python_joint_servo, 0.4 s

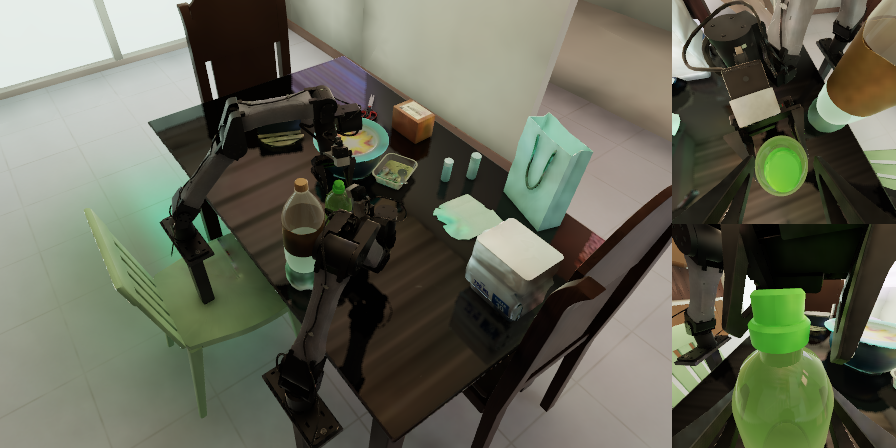R joints 25 127 65 61 -70 -2, 365 38 135, -9 100 0, 100 9 -1, 73. L joints -20 130 132 -91 49 85, 364 41 201, -25 -70 -67, -95 30 5, 63. Camera -199 -711 1038, 41 56 -72, 80 -60 0
right.servo_j([0.436, 2.219, 1.136, 1.057, -1.230, -0.031])
right.gripper.move(0.073)
left.servo_j([-0.357, 2.265, 2.313, -1.592, 0.855, 1.490])
left.gripper.move(0.063)

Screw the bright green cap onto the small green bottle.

right.servo_j([0.435, 2.215, 1.144, 1.019, -1.255, -0.044])
right.gripper.move(0.092)
left.servo_j([-0.356, 2.248, 2.320, -1.562, 0.868, 1.450])
left.gripper.move(0.064)
